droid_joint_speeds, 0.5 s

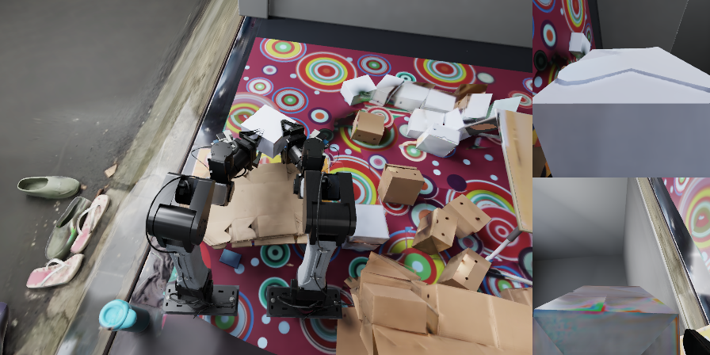R joints -1 107 46 54 -27 88, 491 -81 349, 89 43 -12, -12 -3 -99, 92. L joints -10 103 40 57 26 -91, 450 -6 361, 81 -58 -9, 11 -1 99, 70. Camera -116 -26 1067, 52 0 -85, 2 -100 2

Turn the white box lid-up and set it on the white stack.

[-0.26, -0.38, -0.35, -0.11, -0.18, -0.10, 0.00, 0.00, 0.00, 0.00, 0.00, 0.00, 0.00, 0.27]
